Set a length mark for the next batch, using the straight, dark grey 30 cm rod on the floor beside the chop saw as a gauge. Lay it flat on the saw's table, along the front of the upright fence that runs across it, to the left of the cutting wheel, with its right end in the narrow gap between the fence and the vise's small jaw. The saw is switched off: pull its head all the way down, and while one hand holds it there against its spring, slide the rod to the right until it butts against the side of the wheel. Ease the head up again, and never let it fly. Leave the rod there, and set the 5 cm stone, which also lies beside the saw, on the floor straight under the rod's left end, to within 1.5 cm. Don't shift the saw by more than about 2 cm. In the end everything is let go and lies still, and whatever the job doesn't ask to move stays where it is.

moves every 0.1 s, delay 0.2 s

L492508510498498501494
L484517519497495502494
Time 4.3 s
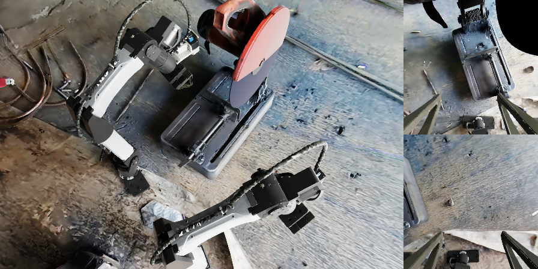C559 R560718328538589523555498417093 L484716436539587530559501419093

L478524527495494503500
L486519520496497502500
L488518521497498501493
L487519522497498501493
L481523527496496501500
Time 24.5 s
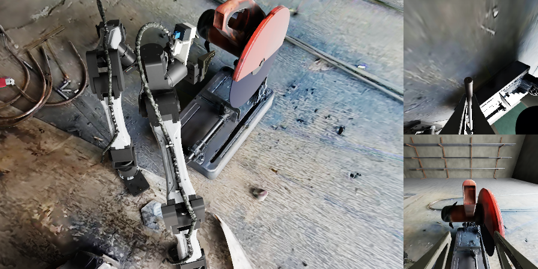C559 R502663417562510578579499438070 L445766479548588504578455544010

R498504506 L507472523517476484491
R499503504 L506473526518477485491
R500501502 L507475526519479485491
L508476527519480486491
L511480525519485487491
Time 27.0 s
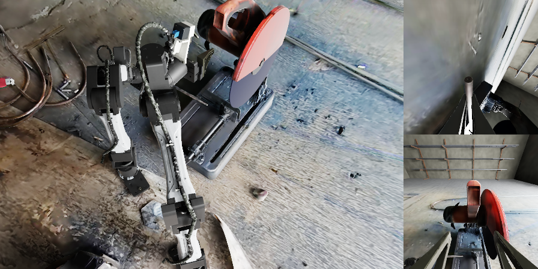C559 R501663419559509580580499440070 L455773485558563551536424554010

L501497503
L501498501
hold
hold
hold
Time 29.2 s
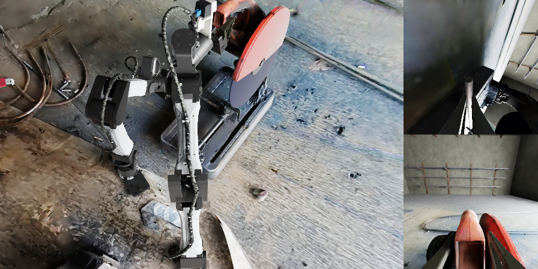C559 R518654438561485578579498438051 L481772472561562550538422550010

R500490497503500499467 L495507500500496500491
R502490496503501499468 L495506500500497500491
R501490495503501499468 L495506499
R501491495503501499468 L495507499
R496496488503501499490 L496506499
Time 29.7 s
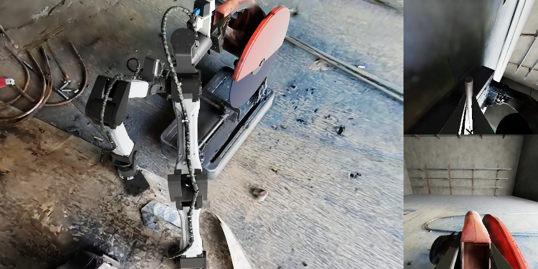C559 R516654439559484579580498440032 L482772472560562551537422550010

R491501482503501499490 L497503500
R488505478 L499501501
R492503479
R493503480
R493504480
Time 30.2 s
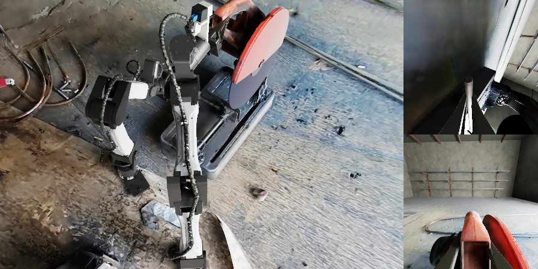C559 R515655436558479579580499440032 L481774472559562552537422551010

R492505479 L500502499
R492505479497501501490 L500502499
R492505479497501502490
R492505479496501502490
R492506479496501502490
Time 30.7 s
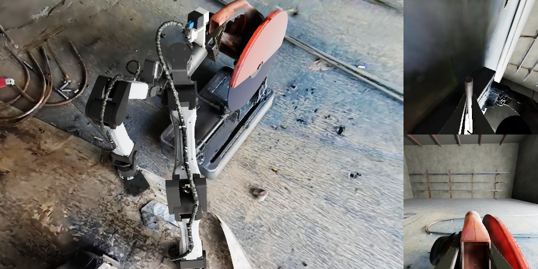C559 R513657434558477578580499440032 L481774471559562552537422551010

R492506479496501502490
R494505481496501502490
R495503483495501502490
R496502484495501502490
R496502484495501502490
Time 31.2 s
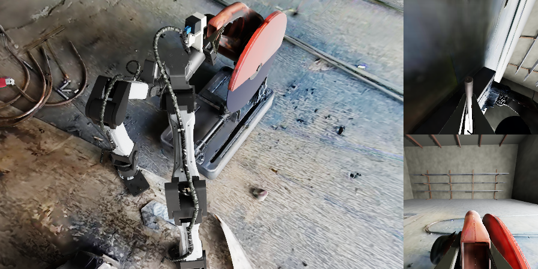C559 R512658432558477578580500440032 L481774471559562552537422551010

R496502484495501502490
R496502484495501502490
R496501486496501502490
R497500486496501502490
R498500488496501501490
R499498489497501501490
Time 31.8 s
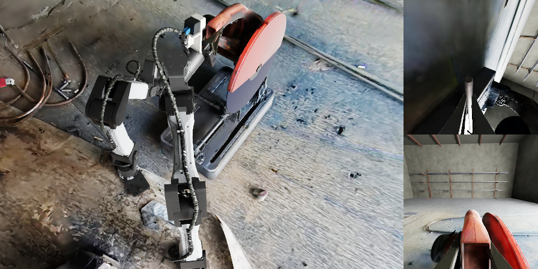C559 R511659431559479578580500440032 L481774471559562552537422551010

R500498490
R501497492
R501496492
R501496492
R501496492
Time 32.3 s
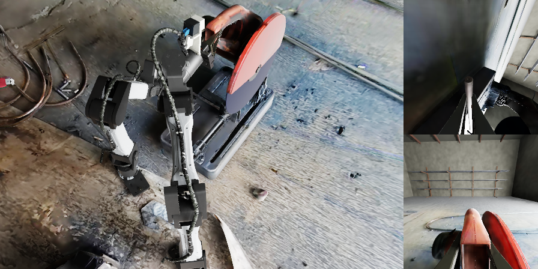C559 R510660431559481579580500440032 L481774471559562552537422551010

R501496492
R501496492
R501496492
R501496492
R501496492
R497501487497501500490
R494506482496500502490
R489514475492500504490
R486519472489501507490
R485523469486501509490
R484526468485500510490
R483530467484500511490
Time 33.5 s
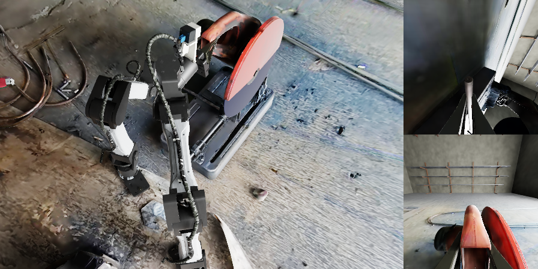C559 R506665425560490580580500440032 L481774471559562552537422551010

R483533466483500511490
R483536466484500510490
R482538465486500508490
R482539465490500506490
R482540465493501504490
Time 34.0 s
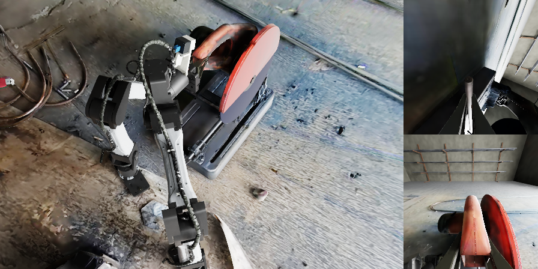C559 R501674417560507580580500440032 L481774471559562552537422551010

R483538466498501502490
R484535468503501500490
R486533469506501498490
R487530471508502498490
R489527473509502498490
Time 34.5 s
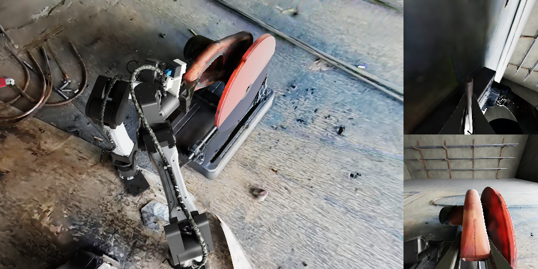C559 R494686407559505581581500441032 L481774471559562552537422551010

R490524475510502499490
R491522476511502499490
R491522476511502499490
R492520477512502500490
R493518478512502501490
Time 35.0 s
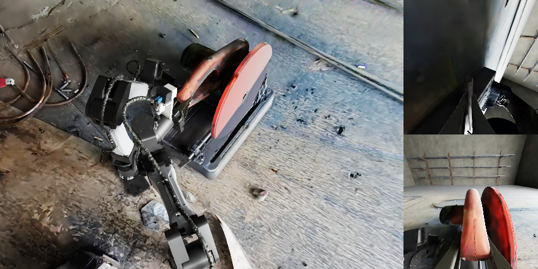C559 R490696402558495581582500442032 L481774471559562552537422551010

R493516479512502502490
R494515479512502502490
R495511481511502504490
R495511481510502505490
R495510481510502505490
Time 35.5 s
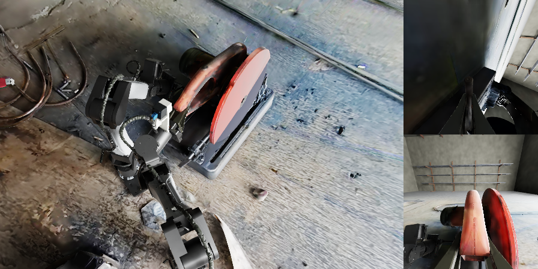C559 R488703398556484581582500443033 L481774471559562552537422551010

R495511481510502505490
R495512480509501506490
R495514480509501506490
R495513480508501506490
R495514480509501506490
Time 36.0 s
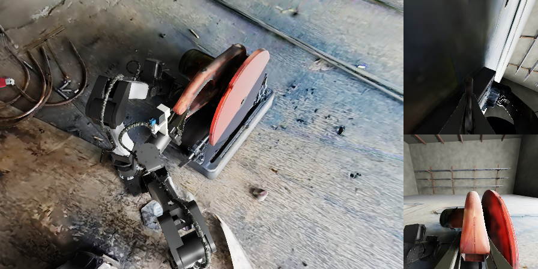C559 R487704398556479580582500443033 L481774471559562552537422551010

R495515480508500506490
R495513480508500507490
R495512481507500507490
R496511481507500507490
R496510482506500508490
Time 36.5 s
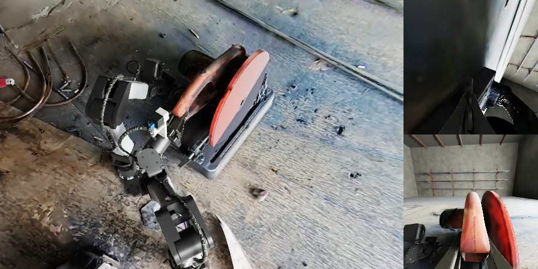C559 R487705397556476579582500442032 L481774471559562552537422551010

R496510482506500508490
R496510482506500508490
R496510482506500508490
R496510482506500508490
R496510482506500508490
R496510482506500508490
R496510482506500508490
R496510482506500508490
R496510482506500508490
R500500500500500500490
hold
R499501500
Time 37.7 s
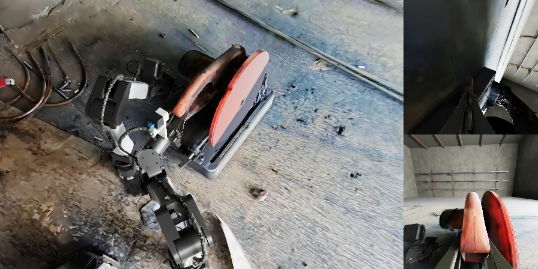C559 R487705397556475579581500442032 L481774471559562552537422551010

R498507499
R497511498
R496512498
R496512499
R496512500
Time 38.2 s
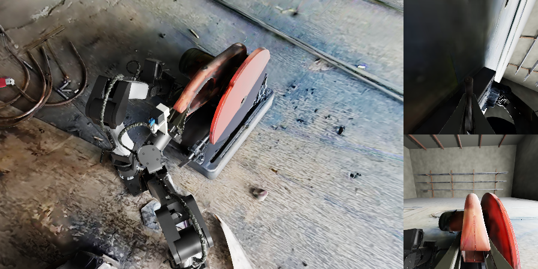C559 R488702398557474578581500441032 L481774471559562552537422551010

R496512500
R496513501
R496514501
R496515501
R496515502
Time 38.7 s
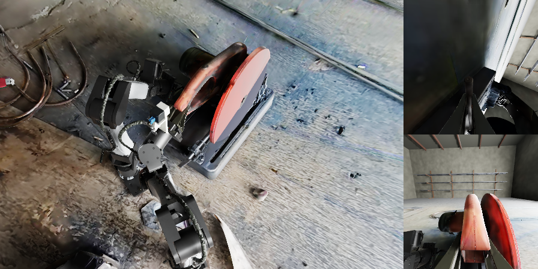C559 R488701399557474578581500441032 L481774471559562552537422551010

R496515503
R495516502
R495517502
R495518501
R495518501
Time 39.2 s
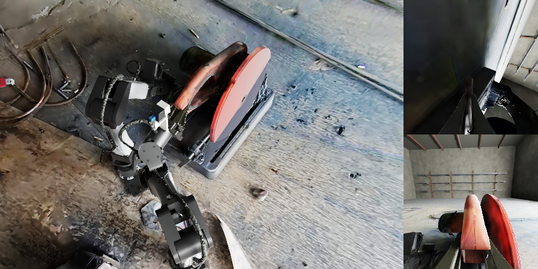C559 R489700399557474578581500441032 L481774471559562552537422551010

R494518501
R495519501
R494518501
R494518501
R494518501
R495517501497497506490
R496515500496497510490
R497513502495497509490
R497514502496498507490
R498513503496499505490
R499511504497499503490
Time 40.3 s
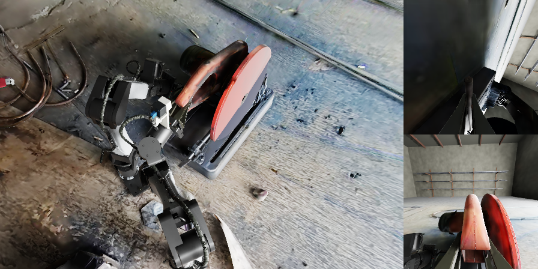C559 R489697401557477579581500441032 L481774471559562552537422551010

R500508507496499502490
R501505508496500501490
R502500511497500500490
R503497512497499500490
R505493514
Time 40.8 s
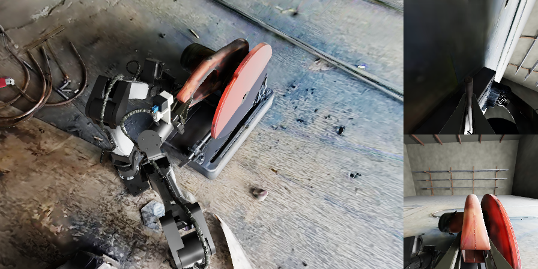C559 R491694402558479579581500441032 L481774471559562552537422551010

R506489517
R509484520
R511479523499499499490
R513475527
R514472529
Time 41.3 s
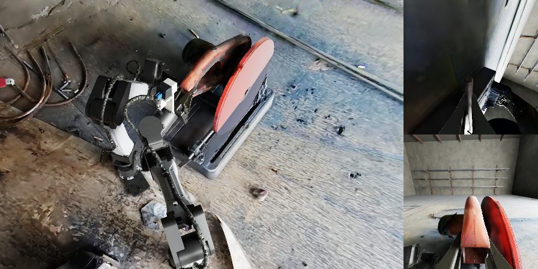C559 R494686407558481579581500441032 L481774471559562552537422551010

R515470532
R516469534500498498490
R517468537501498497490
R518468538501498497490
R519468540501498497490
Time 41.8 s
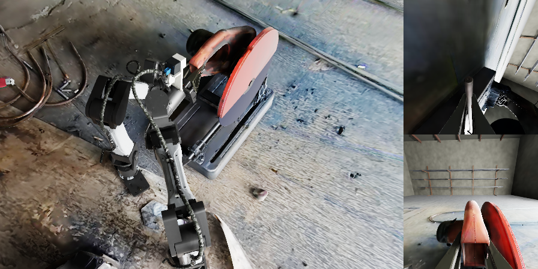C559 R500673416559481579580500440032 L481774471559562552537422551010

R520470540501498497490
R520472540502498497490
R519474539502498497490
R518477538502498497490
R518479537502498497490
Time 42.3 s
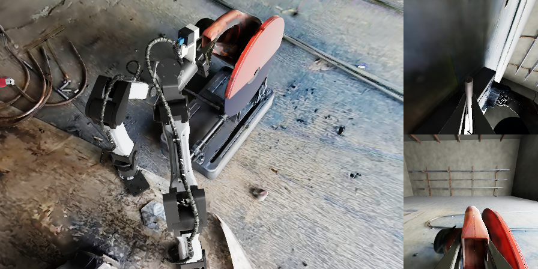C559 R509661428559481579580500440032 L481774471559562552537422551010

R515482534503498497490
R513485531503498496490
R510489526503498496490
R507492522504498496490
R506493520504498496490
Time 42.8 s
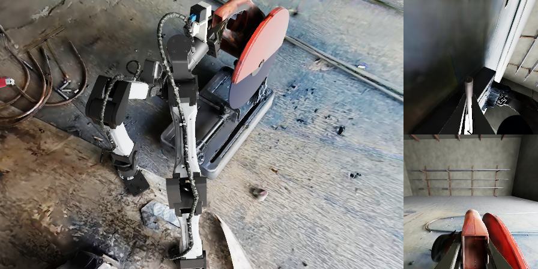C559 R515655436559483579580499440032 L481774471559562552537422551010

R504495517504498496490
R503496516504498496490
R502497514504498496525
R502497514504498496525
R502498514505498496522
